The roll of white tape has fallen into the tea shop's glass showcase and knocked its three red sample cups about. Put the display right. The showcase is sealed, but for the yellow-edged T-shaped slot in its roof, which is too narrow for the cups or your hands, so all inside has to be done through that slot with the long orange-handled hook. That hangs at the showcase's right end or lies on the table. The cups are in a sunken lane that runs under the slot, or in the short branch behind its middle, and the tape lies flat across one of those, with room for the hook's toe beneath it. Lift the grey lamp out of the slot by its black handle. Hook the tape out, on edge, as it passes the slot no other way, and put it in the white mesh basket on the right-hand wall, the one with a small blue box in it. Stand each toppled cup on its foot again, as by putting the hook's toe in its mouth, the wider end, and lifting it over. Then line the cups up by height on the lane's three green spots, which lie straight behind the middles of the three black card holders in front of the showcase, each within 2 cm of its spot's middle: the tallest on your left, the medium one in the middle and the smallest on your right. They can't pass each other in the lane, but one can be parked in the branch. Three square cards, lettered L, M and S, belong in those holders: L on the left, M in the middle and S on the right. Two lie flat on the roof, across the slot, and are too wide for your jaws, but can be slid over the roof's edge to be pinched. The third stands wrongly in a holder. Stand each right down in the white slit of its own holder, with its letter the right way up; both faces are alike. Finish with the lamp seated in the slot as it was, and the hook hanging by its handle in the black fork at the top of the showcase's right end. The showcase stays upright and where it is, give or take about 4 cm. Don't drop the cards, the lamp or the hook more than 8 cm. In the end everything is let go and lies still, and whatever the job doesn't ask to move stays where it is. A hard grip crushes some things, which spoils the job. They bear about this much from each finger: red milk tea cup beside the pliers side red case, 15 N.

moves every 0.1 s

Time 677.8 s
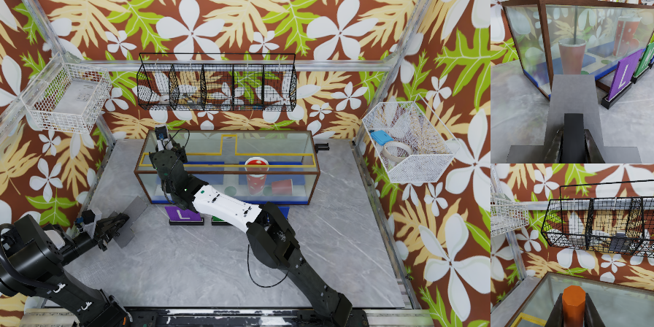C550 R439645397473498596596503527017 L399699354568516572573499431016

R501523505497502498490
R501523505497502498490
R500522505497502498490
R501516504498502498490
R502508503
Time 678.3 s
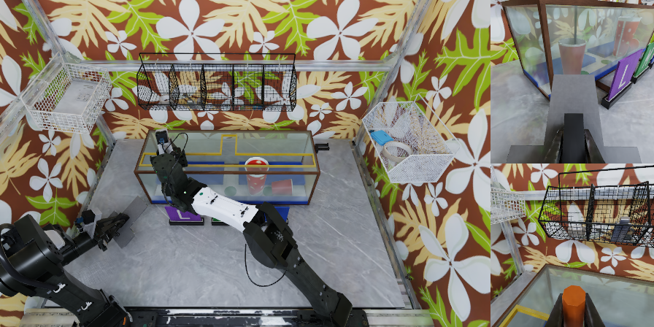C550 R438651398474501597597502526017 L399699354568516572573499431016

R503499501
R502496501
R501496500
R500496499
R500496499
R500496499
R500496499
R500496499
R500496499
R500496499
R503495500501500498490
R506494500501500497490
R515492499501500497490
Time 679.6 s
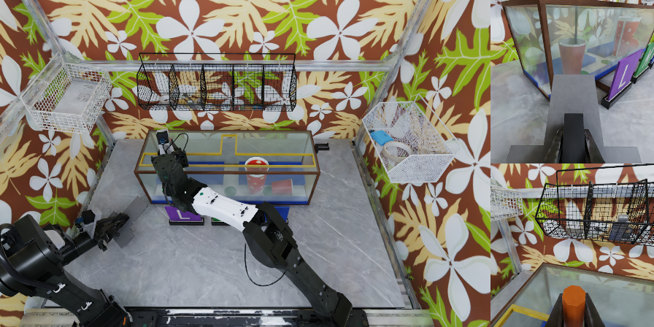C550 R439652398475501597597501525017 L399699354568516572573499431016

R524491499502499497490
R534491499501499497490
R540490500502499497490
R542491500502499497490
R543491499502499498490
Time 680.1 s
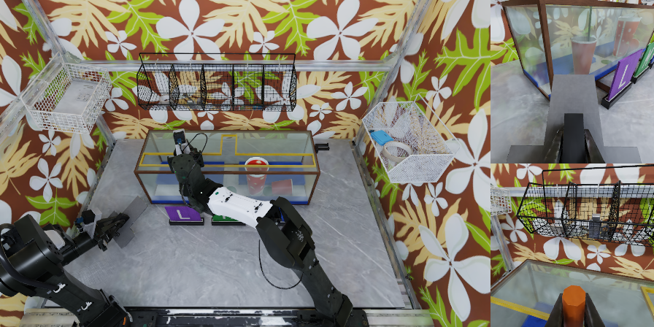C550 R453652398475502597597499525017 L399699354568516572573499431016

R542492498
R542492497
R542492497502498498490
R542493496502498498490
R542493496502498498490
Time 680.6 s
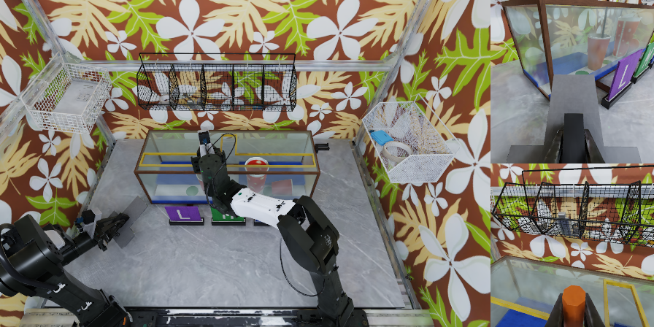C550 R471652397476503597597499524017 L399699354568516572573499431016

R540494496502498498490
R534494496502498498490
R528495496502498498490
R521495502502497498490
R517496508502497497490
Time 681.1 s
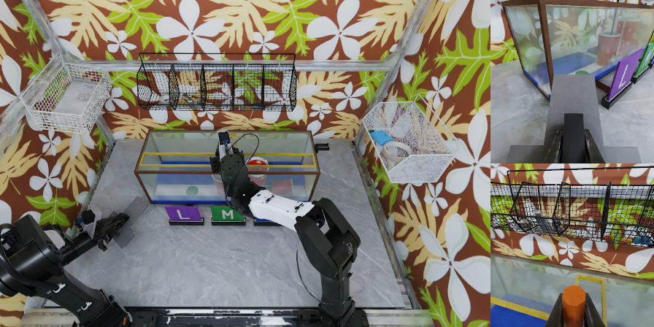C550 R484652398476503597597498524017 L399699354568516572573499431016

R511496516502498497490
R506496519502498497490
R500495522502498497490
R496497525502497498490
R495501530502497497490
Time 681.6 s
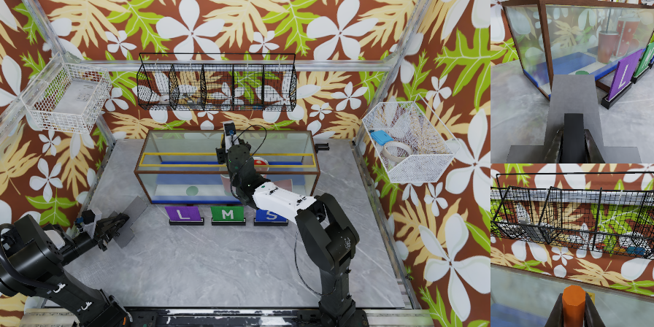C550 R487650406477500597597497523017 L399699354568516572573499431016

R495503534502497497490
R496501536503498498490
R496499535504498498490
R497499525504499499490
R497500517504499499490
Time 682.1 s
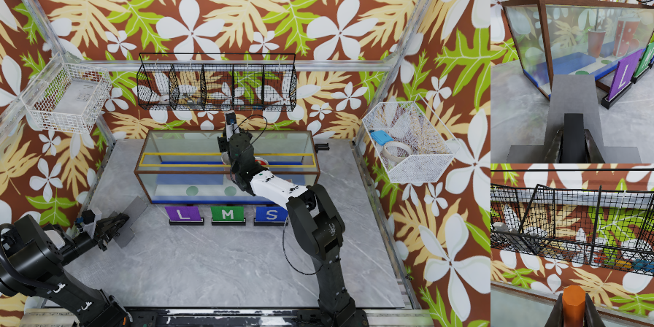C550 R488650418478498597597495522017 L399699354568516572573499431016

R497500508503499498490
R497498504503499498490
R497494497502499498490
R497491491501499498490
R496486486500499497490
R496481482498499496490
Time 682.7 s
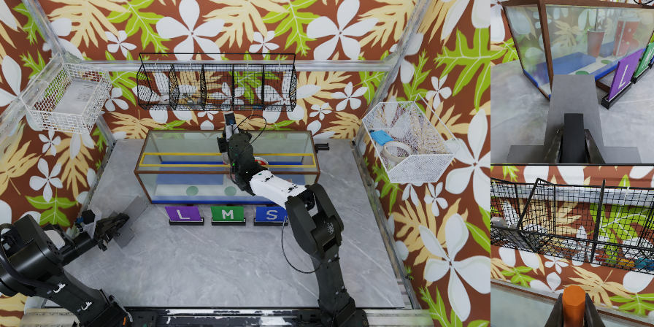C550 R487651418477500597597494523017 L399699354568516572573499431016

R496473484498499495490
R495466488498498495490
R495456494498499495490
R494447498498499496490
R495439497499499497490
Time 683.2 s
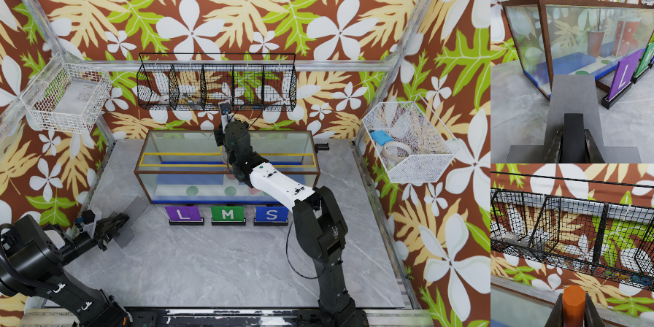C550 R485639417477504597597490524017 L399699354568516572573499431016

R495440496500499497490
R495450494499499497490
R495459494499500498490
R494471488499500498490
R494480482498500498490
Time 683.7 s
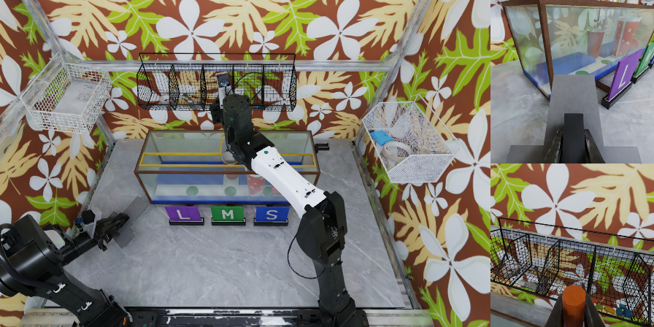C550 R485616415477499597597491523017 L399699354568516572573499431016

R494490475498500498490
R498484466499500500490
R506474459
R511467456502499503490
R519466460502499504490
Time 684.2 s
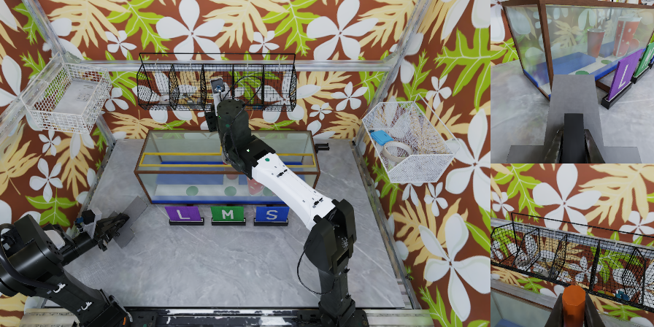C550 R484613404476503597596490525017 L399699354568516572573499431016

R524472466501498504490
R530480477500498504490
R534486486499497503490
R539490492499496503490
R542492495500496503490
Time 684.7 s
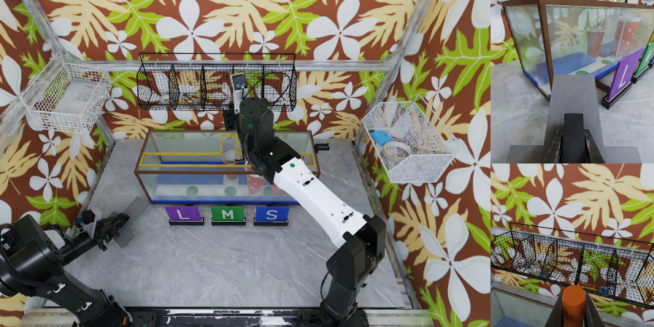C550 R498606397476501597597494524017 L399699354568516572573499431016

R529493494500495502490
R525493492501495503490
R525495493501495503490
R526503494501496503490
R527502495503497504490
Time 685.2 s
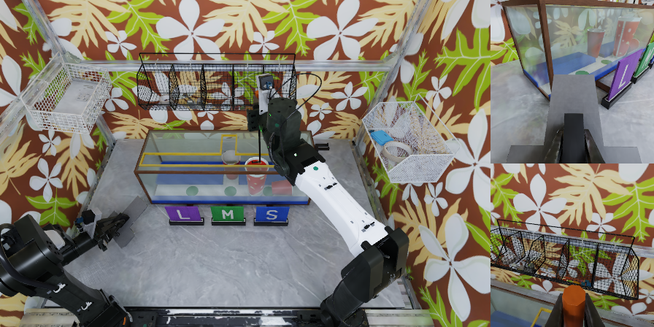C550 R512608397476503597597495524017 L399699354568516572573499431016

R515506495504497505490
R505508495505497505490
R498512496506497505490
R497517496506497505490
R499521496507497505490
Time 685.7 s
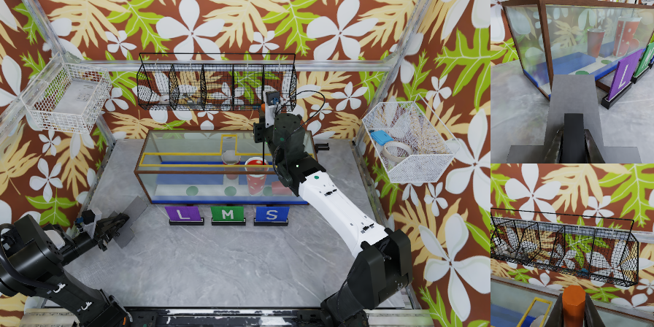C550 R515621398476505597597497524017 L399699354568516572573499431016

R500521495507497506490
R501508495508498506490
R501506495508498505490
R501508495508499505490
R501514496506499504490
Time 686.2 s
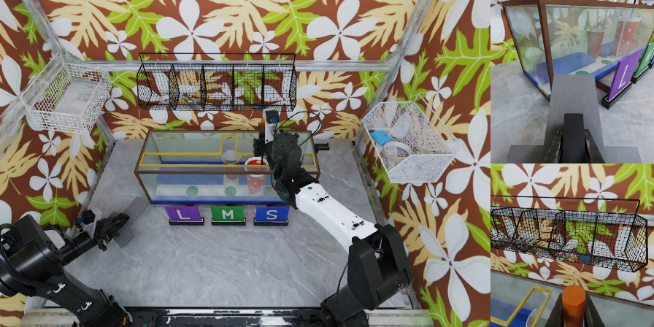C550 R515635397476503597597498524017 L399699354568516572573499431016

R500519497504499503490
R499516498504499503490
R499517499503499502490
R498519501
R498514501
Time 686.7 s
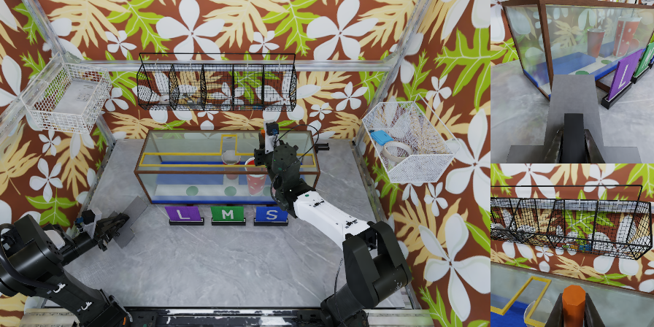C550 R516643396476502597597499524017 L399699354568516572573499431016

R498512501
R498510501
R498510501501499501490
R498512501
R498512501
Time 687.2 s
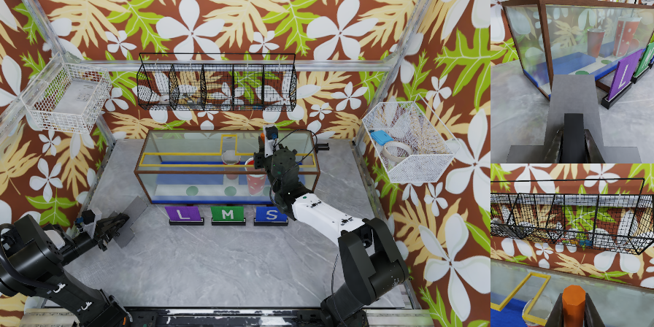C550 R515646396476502597597499524017 L399699354568516572573499431016

R498512500
R498513501
R498510501
R498506501
R498504500
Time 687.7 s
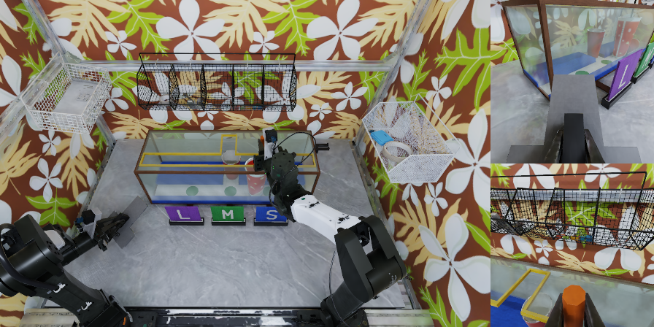C550 R515649397476502597597499524017 L399699354568516572573499431016

R498503500
R499504500
R499503500
hold
hold
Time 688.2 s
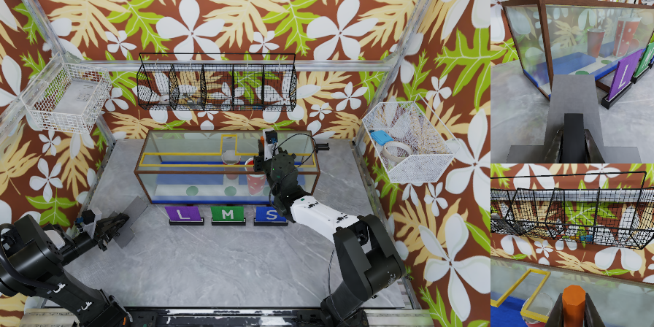C550 R515650397476501597597500524017 L399699354568516572573499431016

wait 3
R494501500499501500490
R489501501
R480501501499503500490
R474497502500504500490
R465496502499503501490
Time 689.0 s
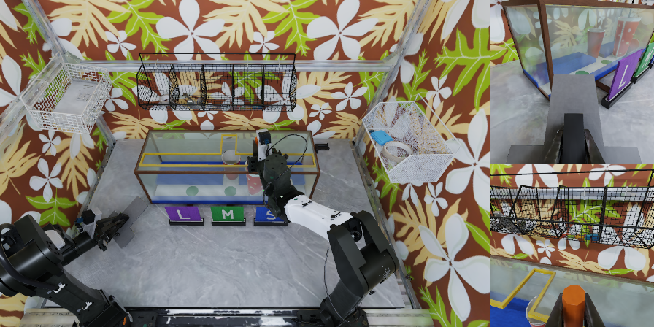C550 R510651397478501597597498522017 L399699354568516572573499431016

R462497502499503501490
R456497500
R453498498
R454498498498500502490
R454498499498500503490
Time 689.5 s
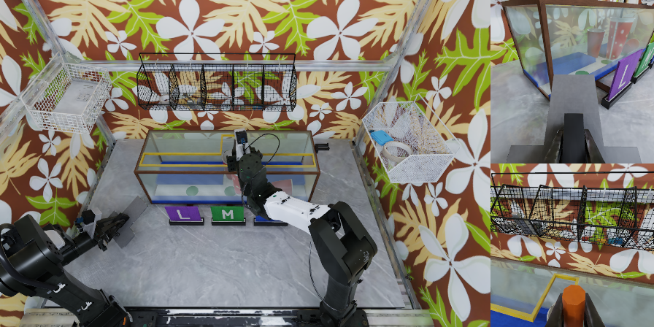C550 R494651398479501598598497521017 L399699354568516572573499431016

R454498499498500503490
R453498498498500503490
R453499497497500502490
R453499497497499502490
R453499497497499502490
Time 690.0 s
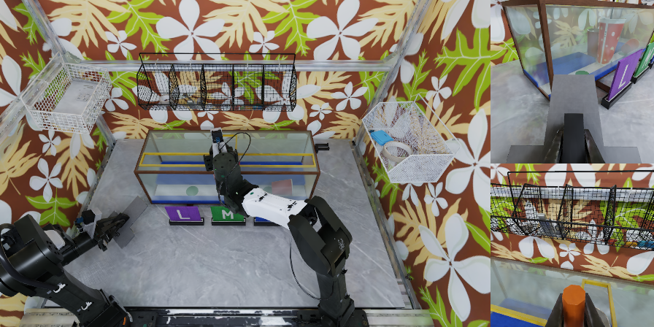C550 R477651398479502598598497521017 L399699354568516572573499431016

R453499496498499502490
R452500496
R451500495
R452500495498499502490
R452500495497499502490
